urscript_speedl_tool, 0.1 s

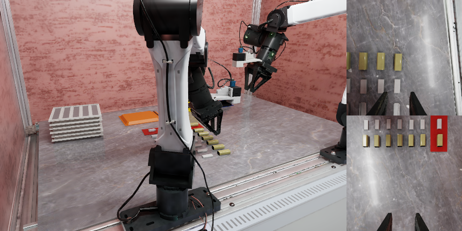R 273 189 859, -39 91 -13, -30 1 95, 31. L 117 269 666, 40 91 12, 32 -1 -95, 31. Camera 360, 0 32 95, 100 0 0

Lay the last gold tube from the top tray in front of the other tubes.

halt
